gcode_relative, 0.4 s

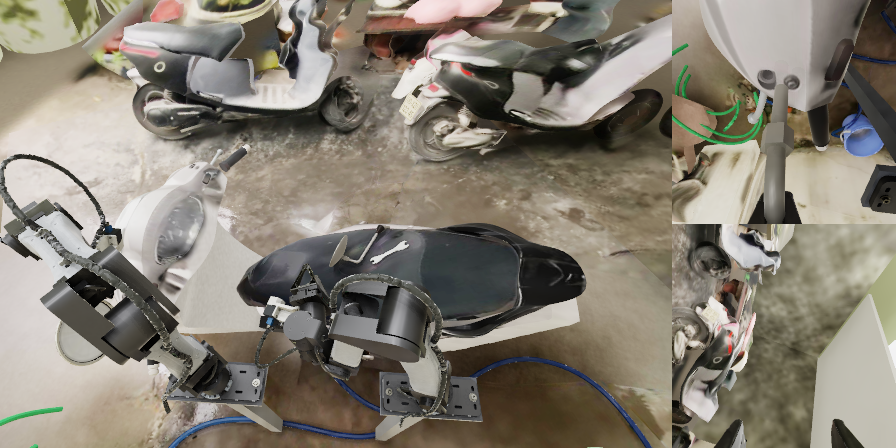R 230 44 1079, 98 14 -11, 5 35 93, 49. L 134 462 1129, -7 10 -99, 6 -99 -10, 8. Camera -143 -36 1834, 57 3 -82, 6 -100 0

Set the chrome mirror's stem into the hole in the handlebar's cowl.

T1 G91 G1 X0.1 Y0.3 Z0.3 A0.0 B0.0 C0.0 S49.8
T2 G91 G1 X-0.9 Y1.8 Z-2.2 A-0.1 B0.3 C0.3 S0.0
